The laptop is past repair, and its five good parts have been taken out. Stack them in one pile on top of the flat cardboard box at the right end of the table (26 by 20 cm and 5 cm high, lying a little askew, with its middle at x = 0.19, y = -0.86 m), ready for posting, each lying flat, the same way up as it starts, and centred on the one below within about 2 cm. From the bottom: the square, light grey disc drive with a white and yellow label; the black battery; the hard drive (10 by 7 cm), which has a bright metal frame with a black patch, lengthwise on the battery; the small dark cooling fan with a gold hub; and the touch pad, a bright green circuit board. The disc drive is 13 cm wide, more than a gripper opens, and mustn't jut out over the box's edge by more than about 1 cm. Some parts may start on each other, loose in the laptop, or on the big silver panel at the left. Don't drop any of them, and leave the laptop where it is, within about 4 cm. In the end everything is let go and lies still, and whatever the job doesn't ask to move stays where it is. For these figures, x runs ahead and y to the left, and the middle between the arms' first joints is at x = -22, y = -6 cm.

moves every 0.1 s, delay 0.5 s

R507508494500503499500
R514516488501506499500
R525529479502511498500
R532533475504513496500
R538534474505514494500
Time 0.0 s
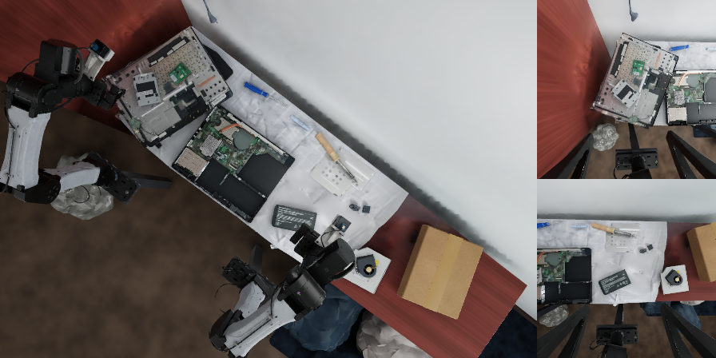C588 R537746227526590536580500440095 L393746332527590534580499440095

R542534475506514492500
R545534476507514491500
R545534476507514491500
R547532477506514490500
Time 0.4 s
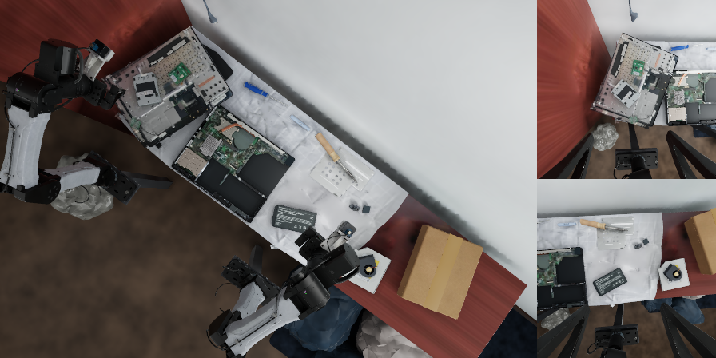C588 R542754221528591532574501433095 L393746332527590534580499440095

R548532477506514489500
R549535476505514489500
R550538475504515490500
R551537474504515490500
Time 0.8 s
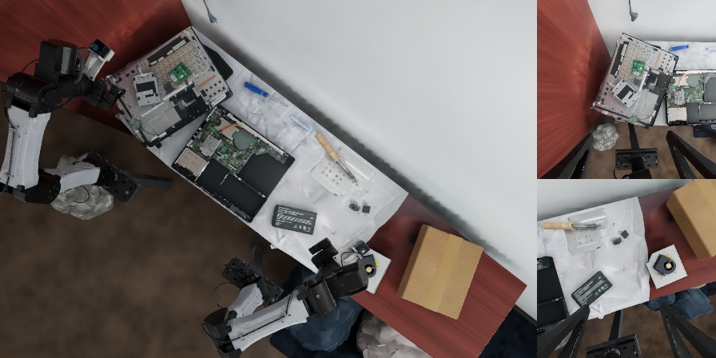C588 R553769210534590527560501420095 L393746332527590534580499440095

R552536473504516490500
R547534477504514490500
R541533483503512491500
R531525492502508491500
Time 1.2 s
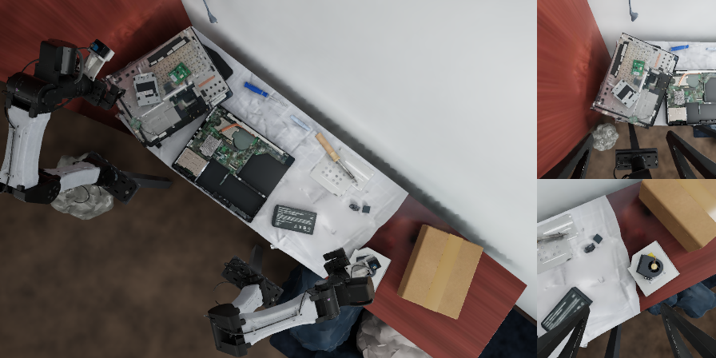C588 R564783200543587522546500411095 L393746332527590534580499440095

R524518497501505493500
R516507498501503494500
R511501499501502495500
R506500499501502496500
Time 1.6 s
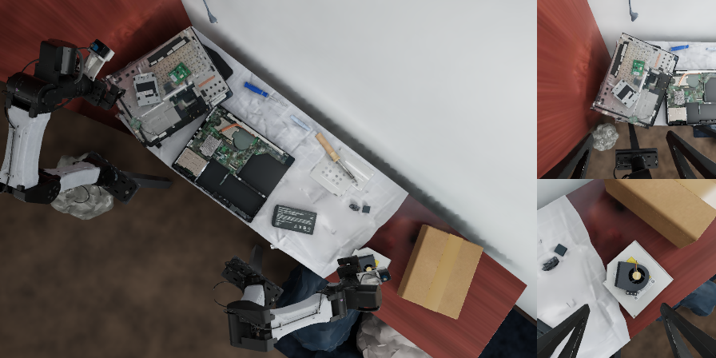C588 R576798191549585517531501405095 L393746332527590534580499440095

R503501498
R501502498
R501501498
R500502498
